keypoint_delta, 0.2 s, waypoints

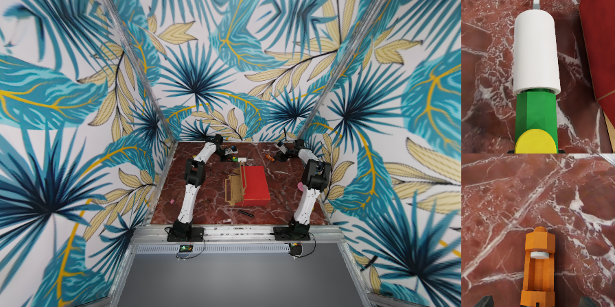R 380 806 633, -55 69 47, 65 0 76, 57. L 22 794 581, 71 70 -2, -1 -2 -100, 26. Camera 890, 1 78 63, 100 -2 0

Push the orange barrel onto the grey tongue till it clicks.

R495507501500502498509504502 L500500500500500526500500474
